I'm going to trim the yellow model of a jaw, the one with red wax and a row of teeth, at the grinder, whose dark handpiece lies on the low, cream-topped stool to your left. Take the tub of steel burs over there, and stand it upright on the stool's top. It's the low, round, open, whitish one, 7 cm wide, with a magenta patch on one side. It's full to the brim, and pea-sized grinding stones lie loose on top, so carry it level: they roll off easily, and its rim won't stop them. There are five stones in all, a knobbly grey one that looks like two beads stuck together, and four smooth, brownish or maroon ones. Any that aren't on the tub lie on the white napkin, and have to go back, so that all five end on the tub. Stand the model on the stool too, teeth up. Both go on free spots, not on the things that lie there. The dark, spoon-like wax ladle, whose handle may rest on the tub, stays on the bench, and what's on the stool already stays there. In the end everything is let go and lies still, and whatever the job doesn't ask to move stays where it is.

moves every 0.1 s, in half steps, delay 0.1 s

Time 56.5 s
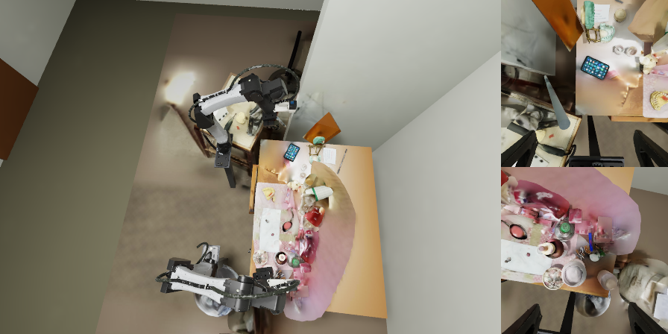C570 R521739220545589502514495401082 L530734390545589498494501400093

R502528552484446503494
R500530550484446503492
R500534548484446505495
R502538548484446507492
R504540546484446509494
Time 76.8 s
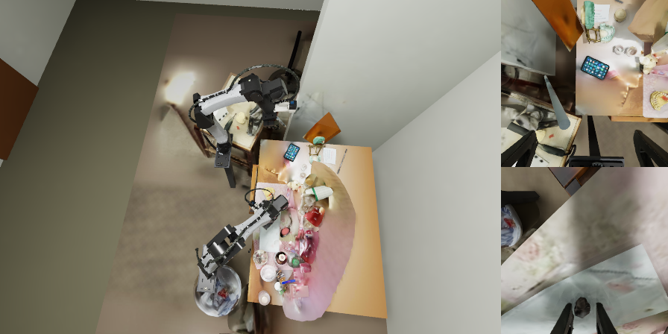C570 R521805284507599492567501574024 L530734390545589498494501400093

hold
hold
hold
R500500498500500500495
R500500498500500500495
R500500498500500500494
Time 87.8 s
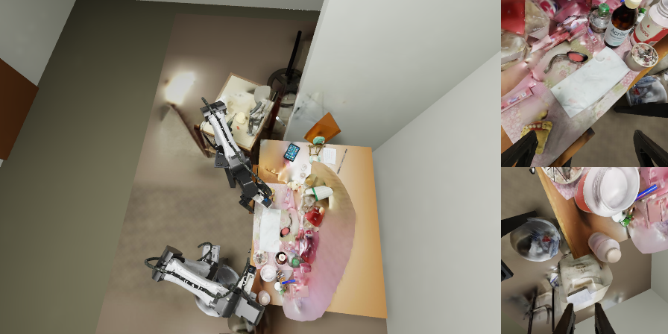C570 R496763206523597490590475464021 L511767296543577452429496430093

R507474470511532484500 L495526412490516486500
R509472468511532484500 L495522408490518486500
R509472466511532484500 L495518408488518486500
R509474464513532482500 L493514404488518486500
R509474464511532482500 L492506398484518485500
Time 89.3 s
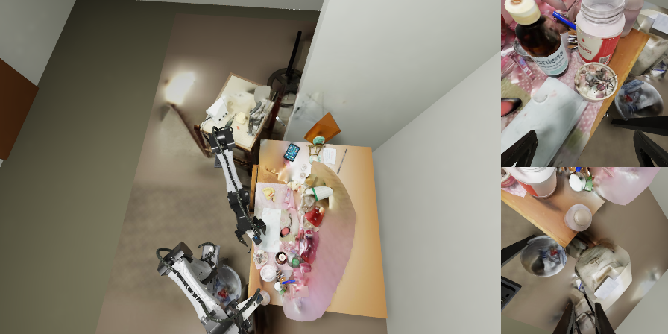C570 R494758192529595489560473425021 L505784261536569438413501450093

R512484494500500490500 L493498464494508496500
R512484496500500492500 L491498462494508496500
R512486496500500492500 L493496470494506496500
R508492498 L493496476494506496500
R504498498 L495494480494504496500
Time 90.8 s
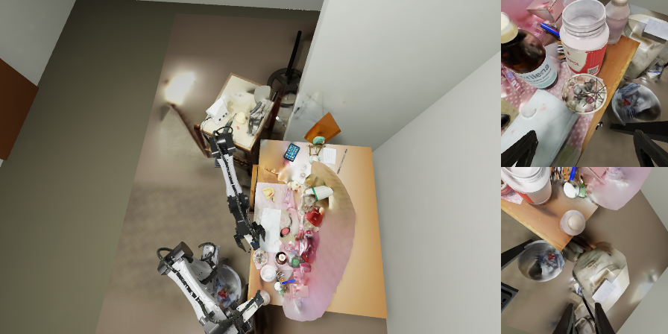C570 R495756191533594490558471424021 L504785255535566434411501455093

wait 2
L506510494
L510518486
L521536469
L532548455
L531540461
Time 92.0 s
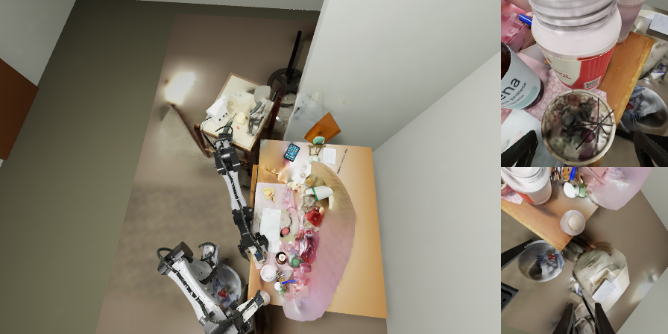C570 R495756191533594490558471424021 L508797244534567434410501455093

L523520485498498500495
L522518487498498500493
L522520491
L518514495
L514506498
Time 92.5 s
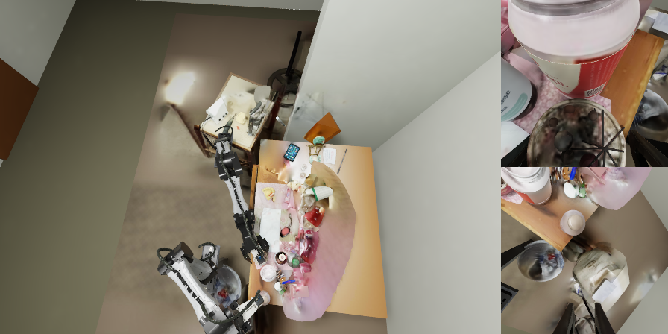C570 R495756191533594490558471424021 L510801241534567434411501455085

L512500502498498500495
L512496502498498500495
L512498502500498500490
L512500504500498500490
L512500504500498500490
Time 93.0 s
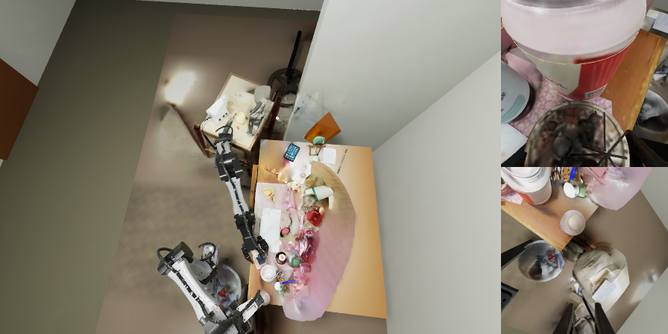C570 R495756191533594490558471424021 L510802240534566434411501455074

L508502504500498500490
L504502502500500500490
L500502500500500500490
L500502500500500500495
L500502500500500500495
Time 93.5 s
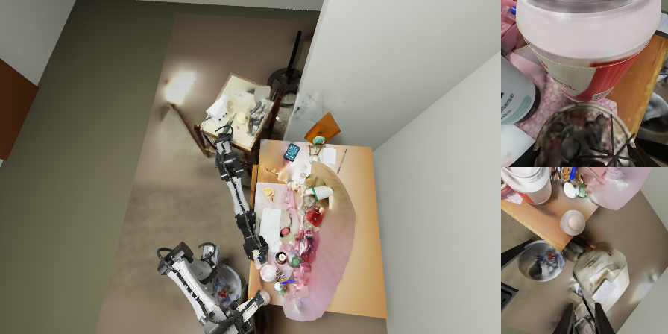C570 R495756191533594490558471424021 L512802241534566434411501455065

L498496502500500500495
L498490504500500500505
L496482510
L494474514
L489464528
L485454541
L480442555
L480430559
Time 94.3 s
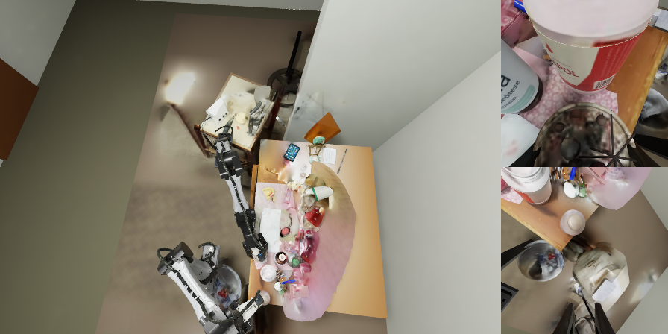C570 R495756191533594490558471424021 L510802245534568435411501455065

L484426555494496498500
L490426548492496496500
L495434538492494496500
L499446526492494496500
L501452524492492498500
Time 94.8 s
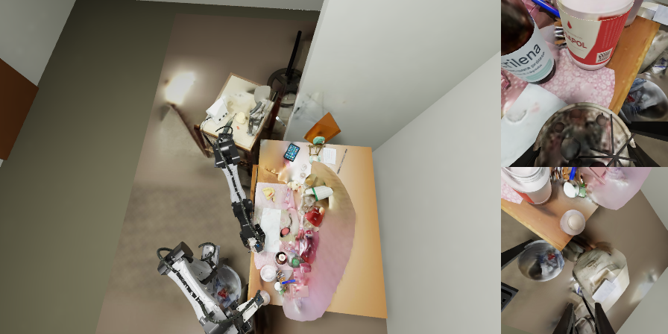C570 R495756191533594490558471424021 L507796254534569436411501455065

L501454524492492496500
L503452526492492496500
L505448522490492496500
L505446518490492496500
L507448518490492496500
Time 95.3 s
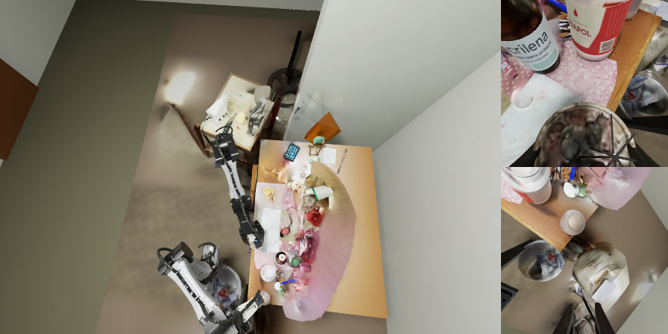C570 R495756191533594490558471424021 L507796258534570437411502454065

L507450520490490496500
L507454516490492496500
L508456510490492498500
L508454506490492498500
L508454504490494496500
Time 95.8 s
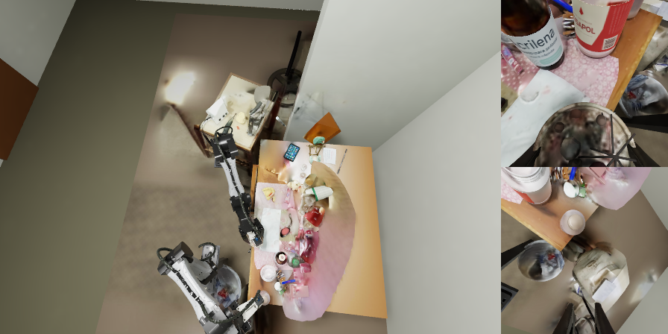C570 R495756191533594490558471424021 L506795261535570438412502453065

L508456504490494496500
L506456504490494496500
L506460502490494496500
L504474500494496498500
L502492500
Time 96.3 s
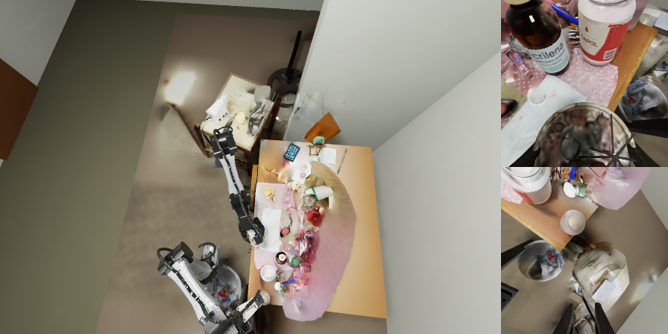C570 R495756191533594490558471424021 L507790261537567436413502451065

L500504500
L500506500
L500506500
L500506500
L500506500
L500506500
L500506500
L500506500
L500506500
L500504500
L498504500
L498504500
L498504500
L498504500
L498504500
L498504500
L500504508500498500500
L499504516
L503502538500490500500
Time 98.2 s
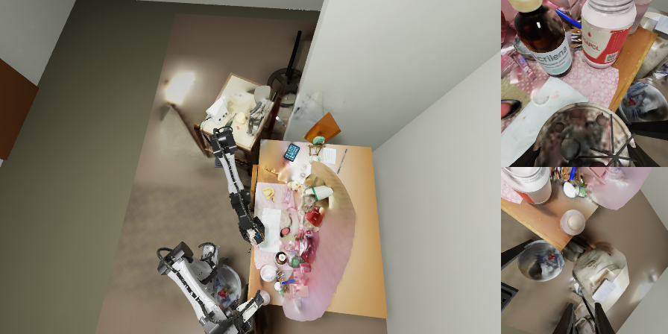C570 R495756191533594490558471424021 L507790262538567436413502450065

L508490554498486500500
L516472573494478498500
L521454577488474496500
L522450569486474494500
L522456571488474494500
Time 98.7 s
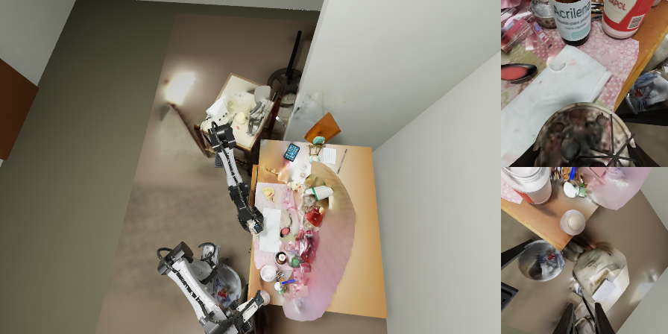C570 R495756191533594490558471424021 L507794276542570442418502443065

L521466575490472496500
L521472585492470496500
L520472563492476496500
L518472565492476496500
L518474571494474496500
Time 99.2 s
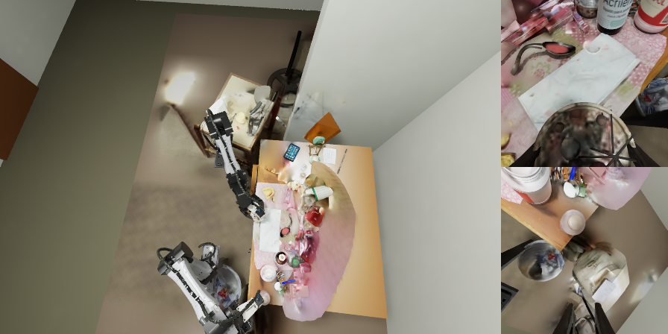C570 R495756191533594490558471424021 L509792290550569447426502433065

L517478589496472496500
L518478571496476496500
L515484575498476496500
L513490581500474498500
L513494596502472498500
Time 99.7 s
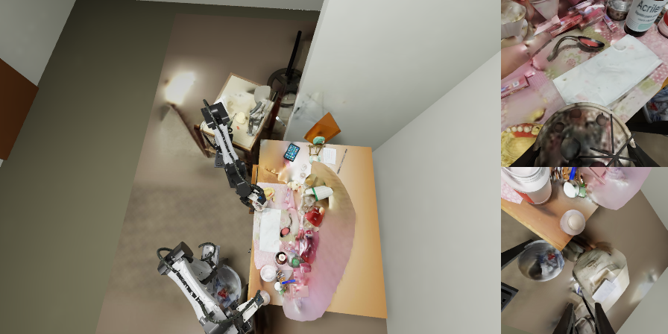C570 R495756191533594490558471424021 L511789302557566451435501424065

L513492579502476498500
L513494579502476498500
L511496584504474500500
L511498600504470500500
L509498582504476500500
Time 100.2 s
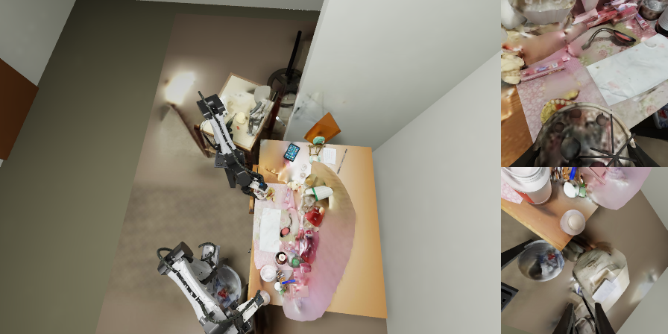C570 R495756191533594490558471424021 L514788318564565460447500415065

L507500582506476500500
L507504588506476500500
L508504602506472500500
L505502584508476500500
L505504582508478502500
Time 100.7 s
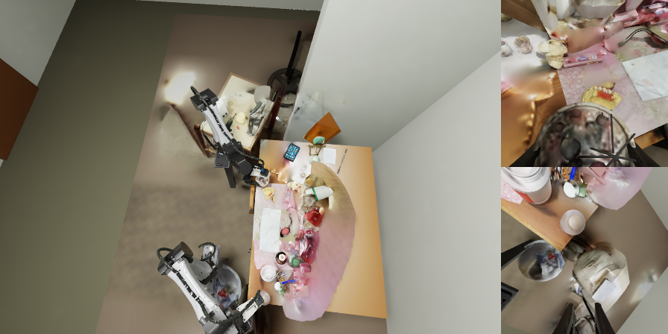C570 R495756191533594490558471424021 L516787334570564469461499408065

L503506586508478502500
L504508602508474502500
L497508578508482504500
L495510574508484506500
L495512580508484506500
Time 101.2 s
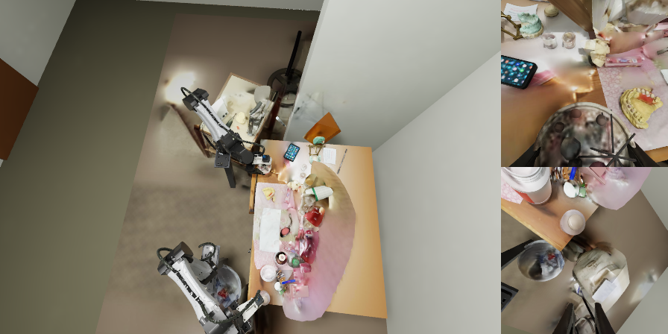C570 R495756191533594490558471424021 L518785349575563481476498403065

L497512594508482506500
L494512570508488506500
L492514564508492508500
L492514568508490508500
L491514584506486508500
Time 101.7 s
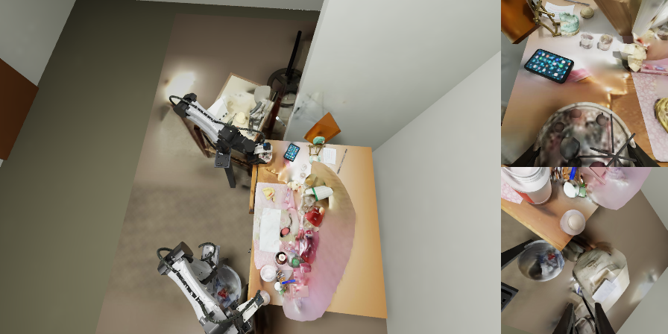C570 R495756191533594490558471424021 L520785365578563493492499400065

L490512562506492508500
L486506554504492506500
L484504555504490508500
L482504571502484508500
L484504555502488506500
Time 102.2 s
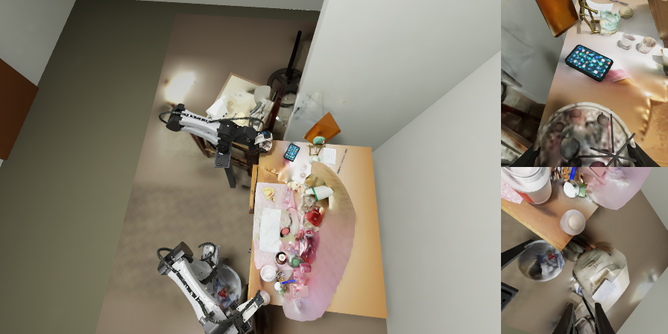C570 R495756191533594490558471424021 L520785382577563506509500400065

L478500547502488506500
L476496549500486504500
L474494557500480504500
L470488567500474502500
L466484561500474502500
